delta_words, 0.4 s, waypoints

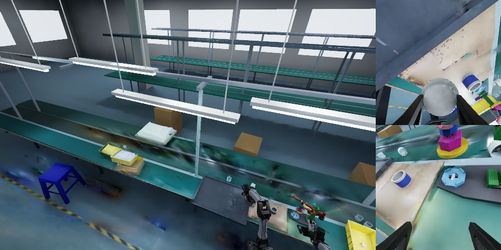R 1052 1662 850, -9 49 87, 96 28 -6, 83. L 657 1641 1066, 42 91 3, 76 -37 53, 46. Camera 1754, 0 54 84, 100 0 0

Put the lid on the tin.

R left 59 up 5 away 5 ccw 9 tipleft 15 open 1 L right 55 up 18 near 58 tipnear 12 ccw 5 tipright 11 close 46
